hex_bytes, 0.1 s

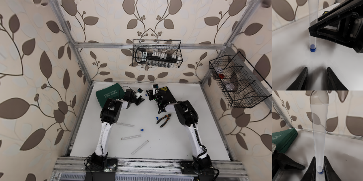R 99 855 678, -60 17 78, 80 24 55, 14. L 43 904 633, 73 48 48, 57 -6 -82, 39. Camera 918, -1 78 63, 100 1 0

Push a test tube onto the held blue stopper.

7F17EB7FD7EC7FA7B5FFF7FC8047D5800800800910
